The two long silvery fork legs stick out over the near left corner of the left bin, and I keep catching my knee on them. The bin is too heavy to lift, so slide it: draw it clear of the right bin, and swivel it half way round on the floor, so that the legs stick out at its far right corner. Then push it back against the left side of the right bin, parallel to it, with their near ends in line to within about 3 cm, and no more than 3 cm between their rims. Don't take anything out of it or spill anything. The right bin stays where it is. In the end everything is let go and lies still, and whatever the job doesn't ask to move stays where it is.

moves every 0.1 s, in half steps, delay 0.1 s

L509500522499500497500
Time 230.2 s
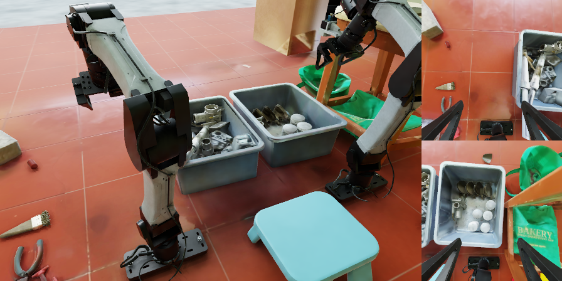C536 R599585479481589542592501539095 L436584410482588545591498541095

L518502546496502494500
L541506585492502491488
L558508610491500491488
L577514612490496492486
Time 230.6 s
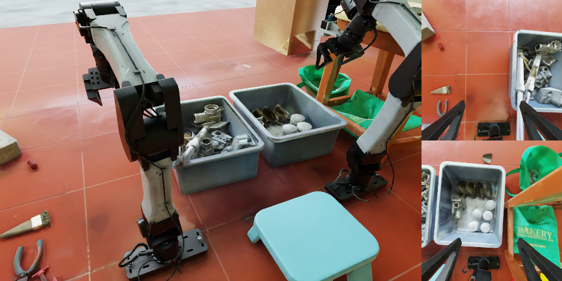C536 R599585479481589542592501539095 L441585419487589543593496536086

L583518604489490494492
L590522591491488497489
L594526584492486497493
L602532574492486499490
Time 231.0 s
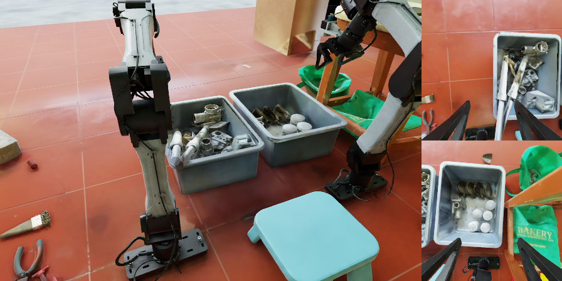C536 R599585479481589542592501539095 L457589438492592538595495532071

L606534567493486502494
L611536558495488503491
L614540551496488505494
L615542540500488506491
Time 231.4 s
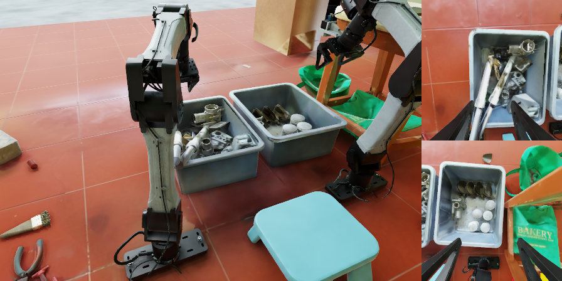C536 R599585479481589542592501539095 L478596450492594533595496532059

L619544535502488507494
L621546528504490506491
L622544526506490506494
L623548518509490505492
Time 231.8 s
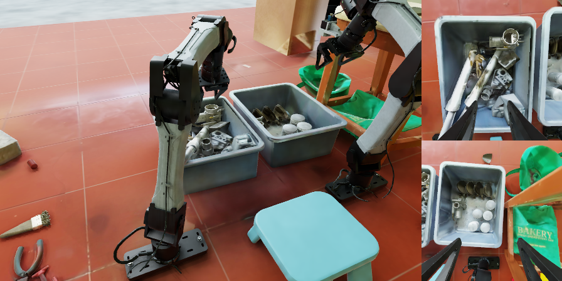C536 R599585479481589542592501539095 L500605453490595531595499531048

L625550512511490506495
L622554501511490506492
L621556496511490506495
L580556508511490504500
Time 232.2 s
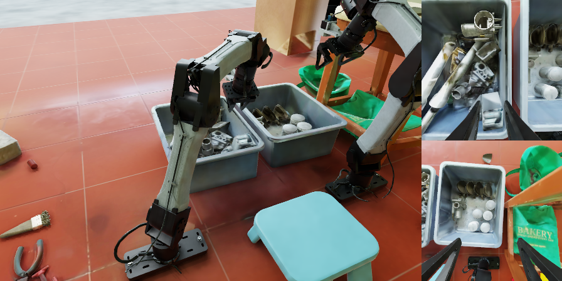C536 R599585479481589542592501539095 L523614453489594533596501529038

L537554523509490503500
L500536525509490503500
L484522524506490506500
L484514516504492506500
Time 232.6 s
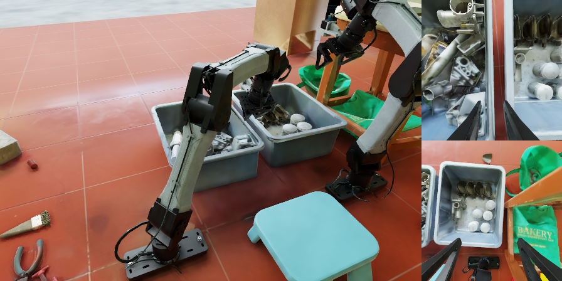C536 R599585479481589542592501539095 L533621453489593536595499530037

L486510510503494505500
L487510508500494506500
L485512506500496506500
L485512506500496506500
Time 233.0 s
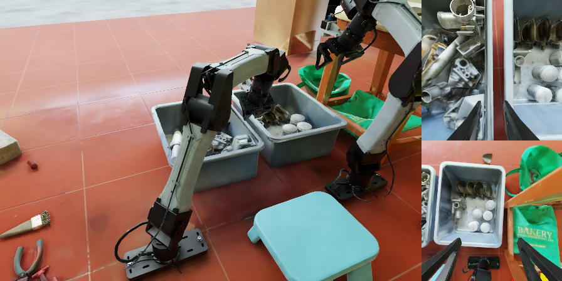C536 R599585479481589542592501539095 L533621454490592537595498531037

L484512505500496506500
L484510505499496508500
L484510505499496508500
L484508505499496508500
L484508505499496508500
L484508505499496508500
L482518509500496506500
L482524511498496506500
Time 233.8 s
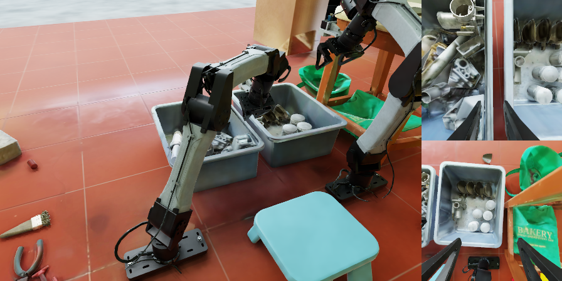C536 R599585479481589542592501539095 L533621454489592538595498531037

L484528511498496506500
L485530512498498506500
L488532511498498506500
L490532511
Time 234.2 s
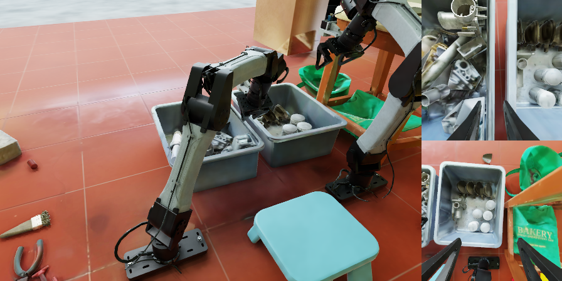C536 R599585479481589542592501539095 L532623455488592537595499532037

L490532511
L489526509
L489520507
L490516505
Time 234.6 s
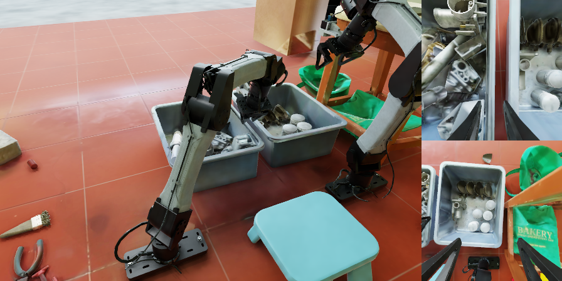C536 R599585479481589542592501539095 L531626456488592537594499533037

L490514505
L491514503
L491514503
L489514503
L489514503
L489514503
L489514503
L489514503
L491514501
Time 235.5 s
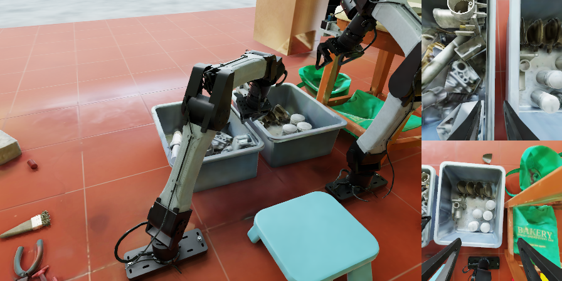C536 R599585479481589542592501539095 L531626457488592537594499533037

L494510500
L498504499
hold
hold
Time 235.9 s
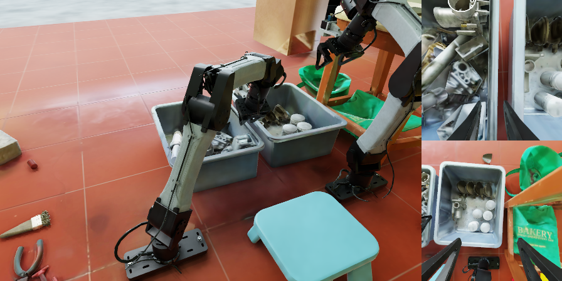C536 R599585479481589542592501539095 L530628457486592537594501533037

hold
L499510504
L497518508
L494540517500500500493
L492554525500500500493
L494554525502500501492
L499546523
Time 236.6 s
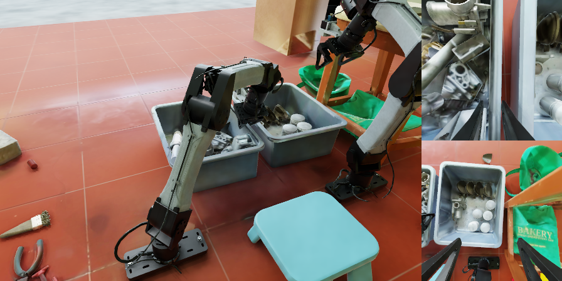C536 R599585479481589542592501539095 L528635459484592535594503534029

L505524516503502497483
L506508513506502496483
L495484496504514495487
L485468482504526493489
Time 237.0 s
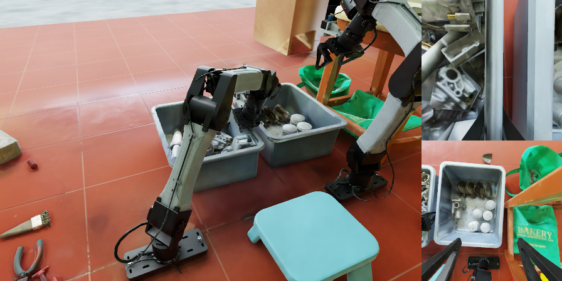C536 R599585479481589542592501539095 L529638460486592536595502532016

L479466474504534493493
L477466467502540494493
L473466460497546501488
L472466457497550503492
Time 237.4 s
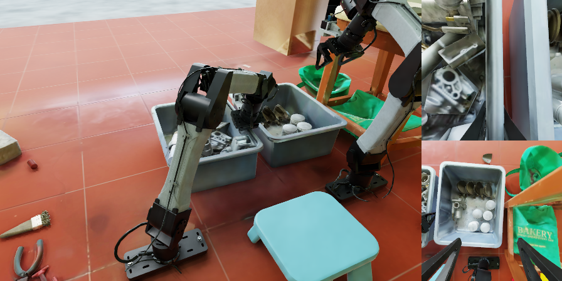C536 R599585479481589542592501539095 L528638459492590542596496528019

L472466459496550507492
L473466461496550507492
L474466464495550509490
L475464462495552509490
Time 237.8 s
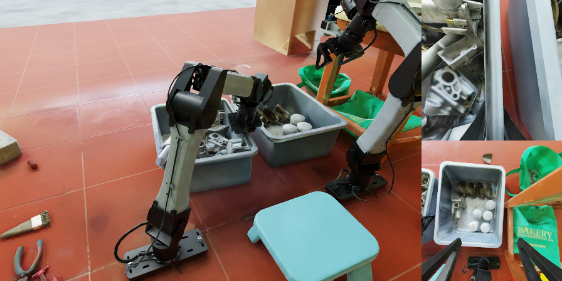C536 R599585479481589542592501539095 L526638454495590543598496520019

L475466460494554511490
L476464458494556511490
L479464457497556509490
L480464458497556509490
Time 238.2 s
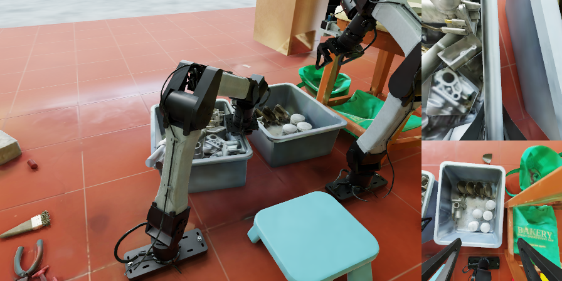C536 R599585479481589542592501539095 L523638450497590542599498511019

L483464456497556508490
L485464457497556508490
L488464454497556508490
L489464452498558506490
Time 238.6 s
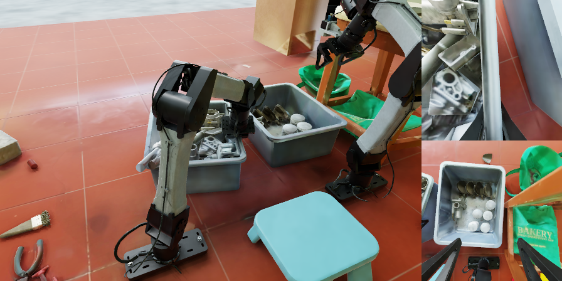C536 R599585479481589542592501539095 L520638446499591542600500502019

L491464451498558506490
L494464449499558504490
L497462451499558504490
L500500500500500500488
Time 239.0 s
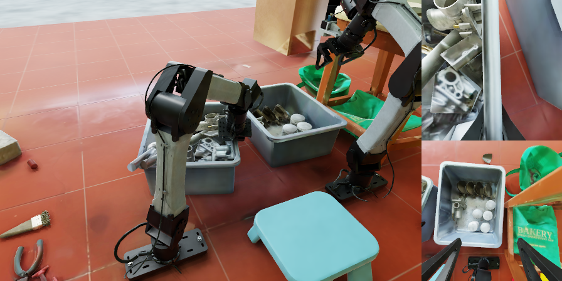C536 R599585479481589542592501539095 L518639443498591542600502501017

L500500500500500500493
L504498506500500500493
L505498504499502497493
L505498504
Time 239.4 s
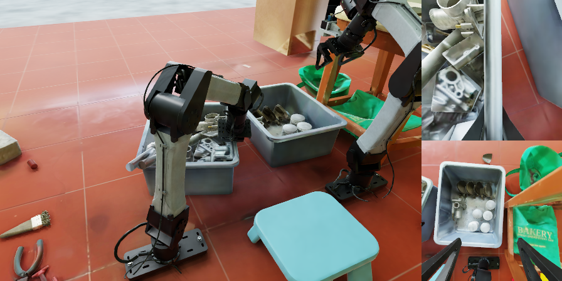C536 R599585479481589542592501539095 L518639442497591542600503501016

L505478497497522497490
L507460492492544497490
L506460483494556498490
L504460476496570501490
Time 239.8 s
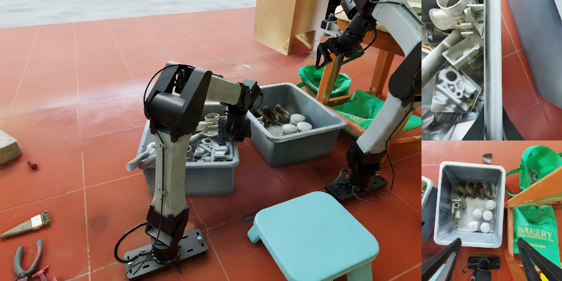C536 R599585479481589542592501539095 L518639442497591542600503501016

L502460469498576499490
L503460461498578499490
L506460458501576498490
L509458459501574498490
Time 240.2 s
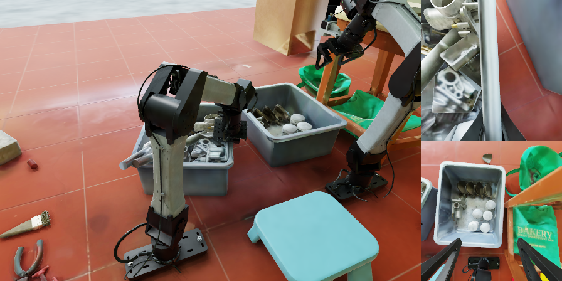C536 R599585479481589542592501539095 L515639439501592540600503491018

R480500516500494500500 L516458459503572497490
R457502534502488501500 L518458458503572497490
R415504560504480501492 L521458456503572497490
R383504579508474503492 L523458455504574495490
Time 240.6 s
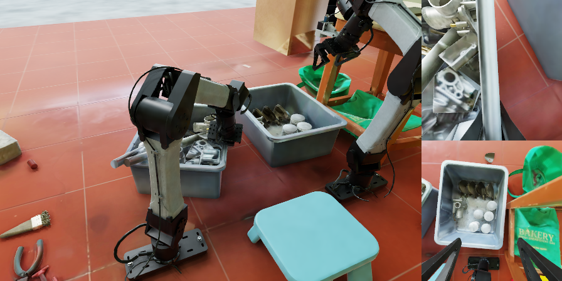C536 R595587481480589540590501543093 L511639436503592539598504483018

R361504582511472504490 L525458456504574495490
R354508578511474506494 L527458452504576493490
R349512561511474506492 L528456453504576493490
R346514550513476506495 L531456451504576493490
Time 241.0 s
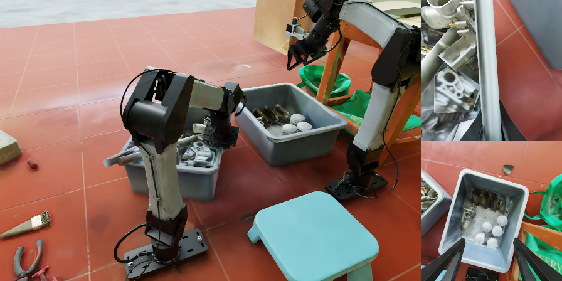C536 R573591492473589536581501559081 L508639433505593538597505476018

R345520535513476506493 L533456452505578491490
R344522526510478508495 L535456451505578491490
R343528515510478508493 L536456449506580489490
R341532508509480509495 L538456449506580489490
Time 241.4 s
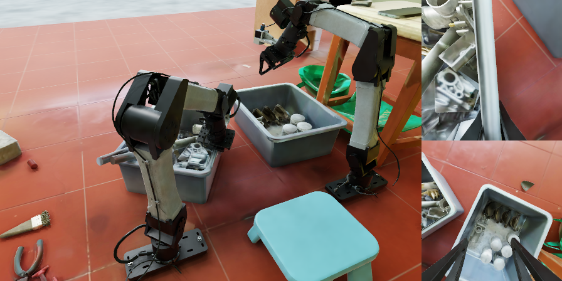C536 R548597496466588533570500571072 L505639429506593537595506469019

R344538492509480509493 L538456449506580487490
R345538484509480509495 L540456448504580487490
R346540474509480509494 L542456449504582487490
R346542468507480511500 L545454448505582485490
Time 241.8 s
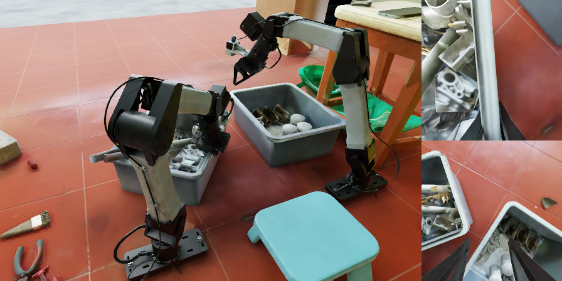C536 R523606492460587529559500580063 L502639426508593535592507462019

R352546457507482511494 L547454446505584485490
R357550448507482511495 L550454445505586485490
R387550471506488508500 L552454446506588483490
R415548497506496508500 L554454444506590483490
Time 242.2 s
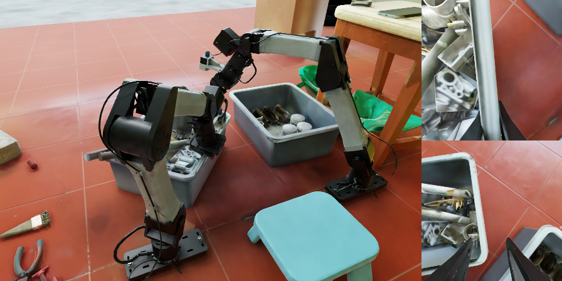C536 R501617483455586524548501588057 L499639423509594534590507456019

R450526517506502508500 L558454448508590482490
R475508523504504508500 L559454448508588482490
R485492518504504506500 L544426468507540479490
R489490515504504506500 L527396488503492478490
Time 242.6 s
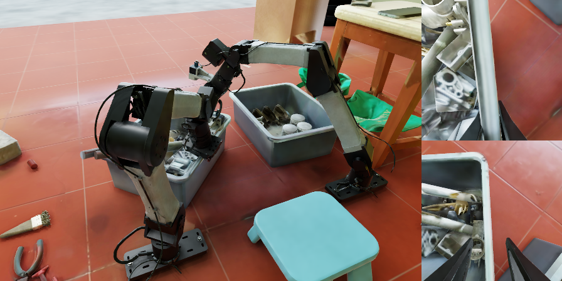C536 R494623481453585523546501589056 L496639421511594532587507451020

R491492514503504505500 L532396492506492477490
R494496513 L534398494508498477488
R500500500500500500500 L500500500500500500489
L500500500500500500493
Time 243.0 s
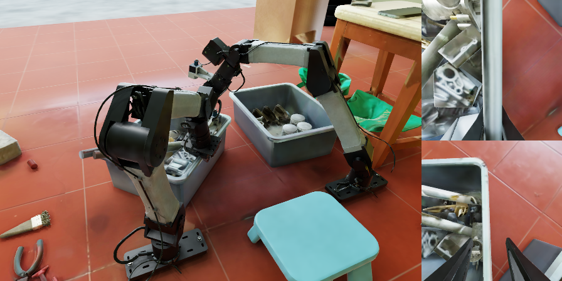C536 R493622482452584524546501589056 L495639420509595530590505457016

L506504500503502499493
L510504495501504498493
R484502505502498501500 L509502497503506499490
R468504508503494503500 L507500498503506497490
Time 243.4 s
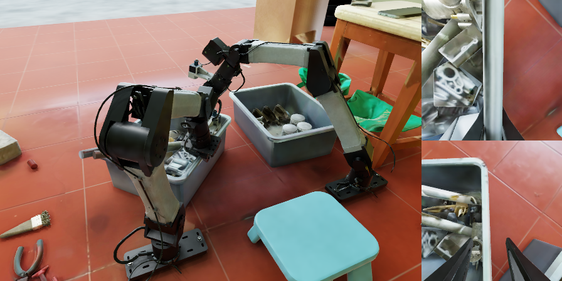C536 R493622482452584524546501589056 L495639420509595530591505458016

R452506511503492505500 L507496498505508497490
R448514512503490503500 L509494499506510496490
R448538512500490500500 L511492499508512494490
R450562511499492497500 L511488499508514494490
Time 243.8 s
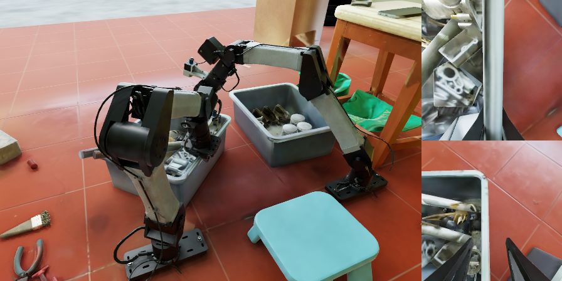C536 R487622485448582526544500590056 L495639420509595530591505458016

R451578507497494497494 L513486500510516495490
R451582507497494497494 L513484500511518493490
R454564504498494499483 L512480502511520493490
R459542503501496503483 L512478502513522494490
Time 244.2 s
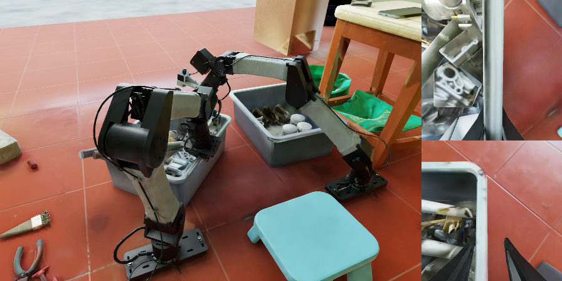C536 R481634488450583524543500590048 L495639420510595531590505458016

R472520497501496504483 L512476502513522492490
R483510501501498503483 L512472502513524492490
R497476509489520509483 L515462505516538497490
R509446522473544516485 L519452506518550504490
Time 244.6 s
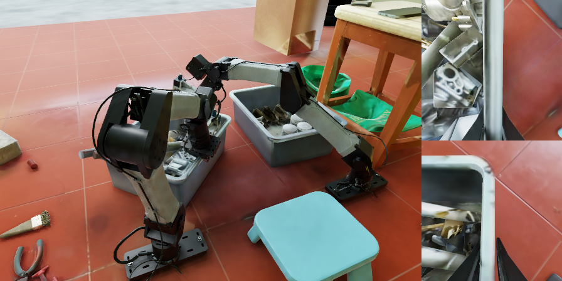C536 R477637487449583522542502591021 L495639420510594532590504458016

R526448523469556517487 L518450504518566508490
R538446525470564520488 L518450502521582513490
R551448525477570518493 L520450498522588509490
R564448523482576517493 L527448496523592506490
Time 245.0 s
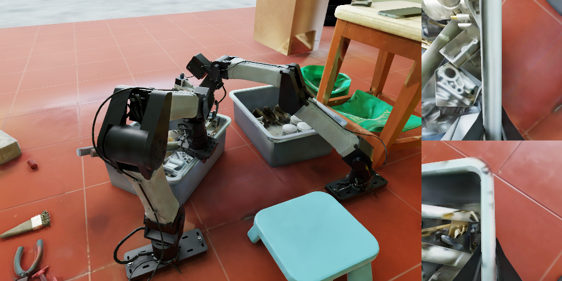C536 R478637486449584517550513586017 L493639418508595529587507451016

R568446523487576515493 L528448497525592500490
R569446521489574513490 L533448496527590496490
R565446520494574513490 L534448499527590494490
R500500500500500500490 L500500500500500500490
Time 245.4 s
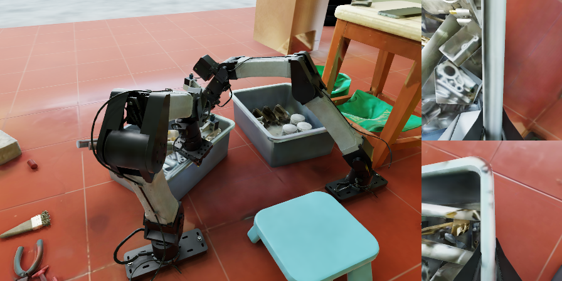C536 R485637484450584522561516578017 L489639415510596525580508441015

R500500500500500500490 L500500500500500500490
L503496503
R499498504 L503498503
R499498504 L503498503
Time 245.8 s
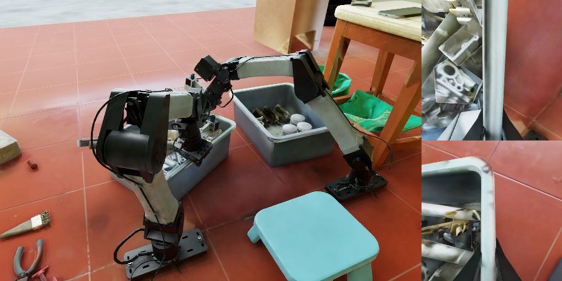C536 R486637484451584522561515578016 L489639415509596525580508441015

R507472517503522503490 L511470510515528488490
R515446530506540506490 L522442518528554480490
R526444530499552510490 L522442516528568484490
R537444534493566515490 L524440516532580494490
R549444529492568516490 L533440515534582494490
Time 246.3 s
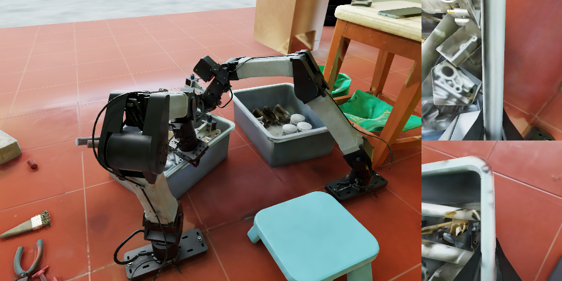C536 R486637483453585524565514575016 L487639414513596523577505436016

R563444527492570518490 L539440515534584492490
R568444525494572517490 L542442512533584490490
R567444520495570515490 L546440509532582485490
R500500500500500500490 L500500500500500500490
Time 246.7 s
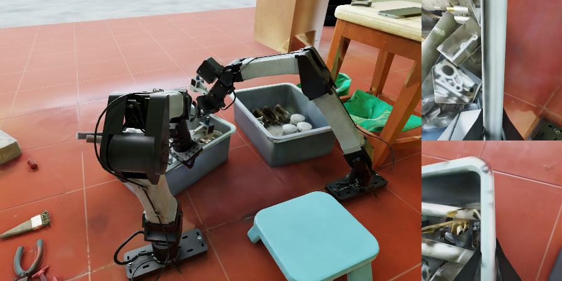C536 R490637481454584529572517567016 L483639412512597521570507429015

R500500500500500500490 L500500500500500500490
R496498505 L505498504
R496496507 L507498504
R496496507 L507498504
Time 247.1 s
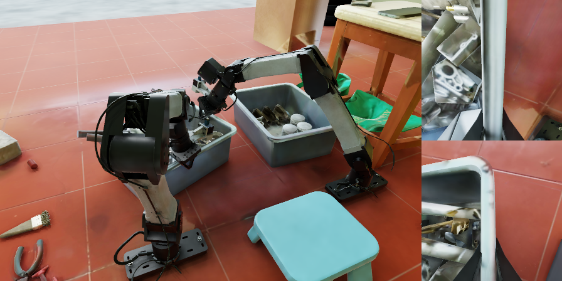C536 R491637480455584529573517566016 L483639412512597521568507427015

R513470519501518504490 L522472509511520491490
R528444528499538508490 L537446516522544486490
R539442530499548510490 L541444516527558484490
R551442532498560512490 L547440518532572481490
R560442528499566515490 L547440516532578481490
R569442527499568515490 L550440515534580480490
R571442528502566513490 L554440514532578479490
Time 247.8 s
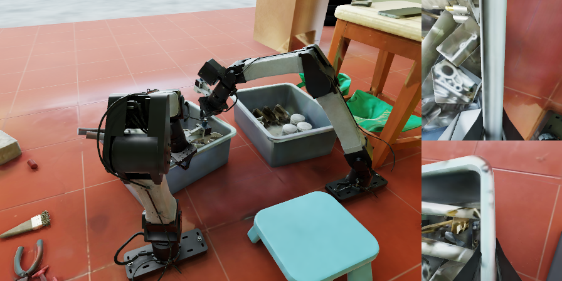C536 R493637479457585531578517560016 L480639411514597520563507422015

R569442527502566513490 L557440513533576477490
R567442527504564514490 L557440513532576475490
R569442527504566512490 L557440513532576475490
R569442527504564512490 L557440513532576475490
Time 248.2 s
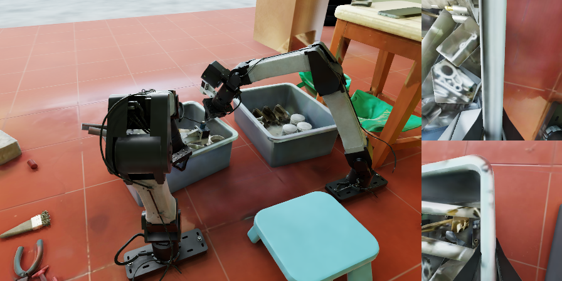C536 R497637476460585535583518552017 L477639410515597518554507416015

R569442527504564512490 L557440513530574474490
R571440526506564513490 L559440513530574472490
R571442526506566513490 L559440513528576472490
R571440526508566513490 L559440513528576472490
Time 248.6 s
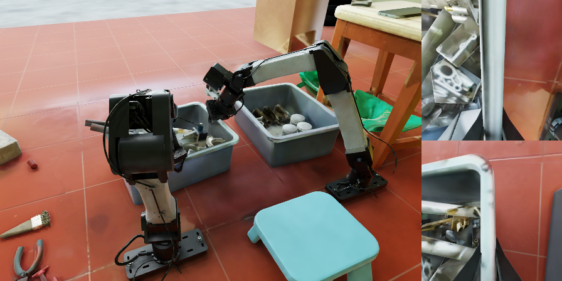C536 R501637472464585538588518544017 L475639408517597516546506412016

R571440526509566511490 L559440513528574472490
R571440526509566511490 L558440515530574472490
R571440526509566511490 L558440517531574470490
R572440524510566514490 L558440517531574470490
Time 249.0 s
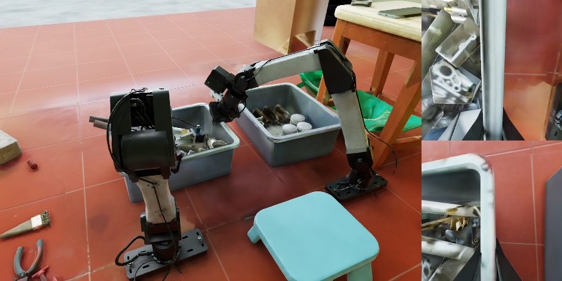C536 R505637469468586541592517536016 L473639408519597514538505408016

R575440523510566514490 L558440517529574470490
R575440523510566514490 L558440515529574470490
R573440522513566513490 L558440515529574470490
R571440522513564513490 L556440515529574470490
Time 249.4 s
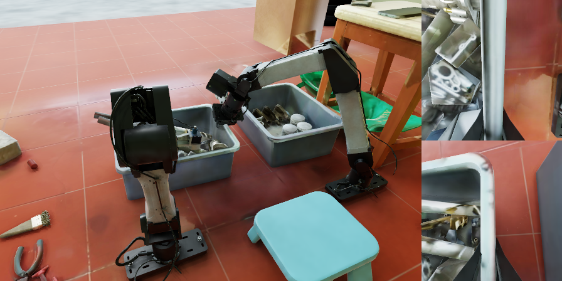C536 R508637465473586543595516527016 L471639407522597510529504404016

R571440522513564513490 L556440515529572470490
R571440522515564513490 L556440515530572468490
R569440521515564513490 L557440513530572468490
R569438521515564513490 L556440510530572468490
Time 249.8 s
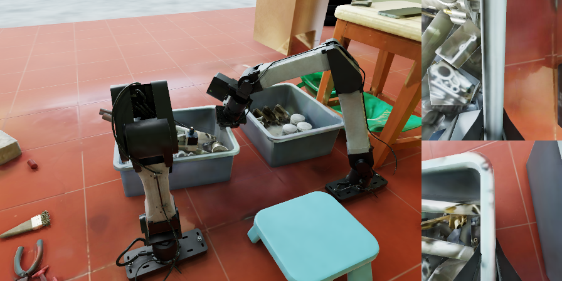C536 R512637461479586546597515517016 L468639407524597507518503402016

R567438520516564514490 L556440510530572468490
R568438518516564514490 L558440511525564468490
R568438518516564514490 L558440509522558467490
R568438518516564514490 L556440508520550466490
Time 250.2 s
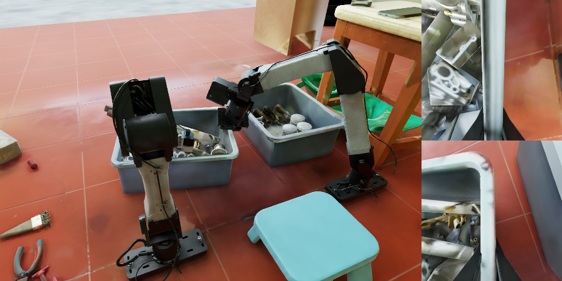C536 R514637457483586548599515508016 L466639408525597505510503401016

R566438516518564515490 L556440508516544465490
R563438519518560515490 L558442504513538466490
R560438522518558515490 L559442505513532466490
R519462519522520491490 L528460497503510465490
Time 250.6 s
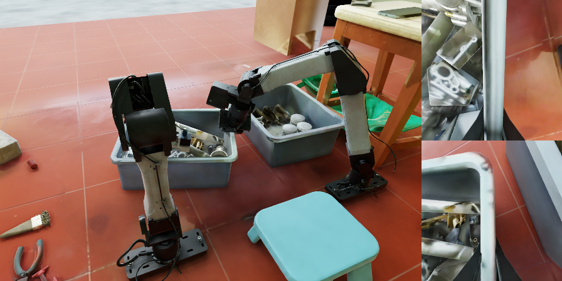C536 R517637454488586549599514500016 L465639409526596503502503400016

R479484512524486466490 L496478488493488464490
R477480518524484466526 L501474490495488465527
R484476522523486476526 L508470490495488471527
R492464510521490488519 L506452487496490482520
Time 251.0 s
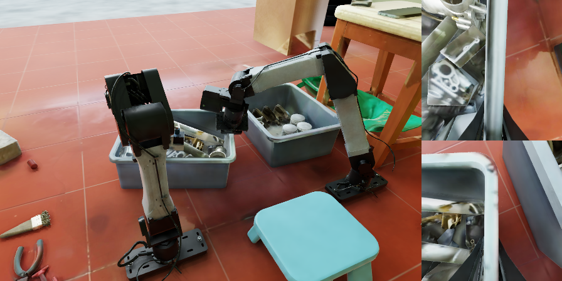C536 R515637454496585552600504501032 L462639408534594502504501400032

R508458490514494490500 L509432492497492484500
R508432465511496491500 L489396494497488484500
R509410446508498494500 L476368490492484485500
R504404455499488489500 L498390480471452492500
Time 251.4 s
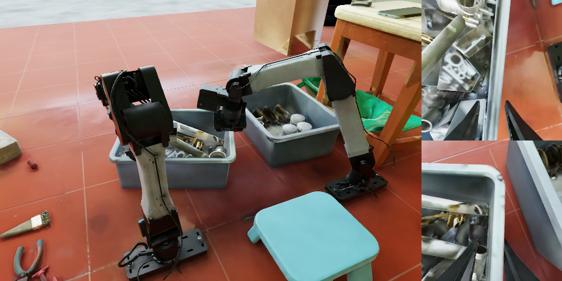C536 R514632452497583556600500505042 L457630410534594504509501400042

R506412470491478484500 L532428468448422499500
R498444512475450475500 L558466460432390507500
R501484542463424460500 L558478465429370518500
R496510568459400459507 L546478475439352532505
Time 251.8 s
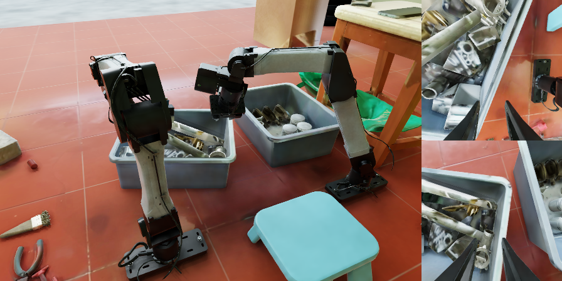C536 R510617449488587548597501523042 L458621408528596494548480415042

R486522573461384466507 L537476479446344543505
R479522563468370481506 L532474481460336552505
R469516555475362498500 L531472483468330559500
R466510558487358513500 L528470484483326564500
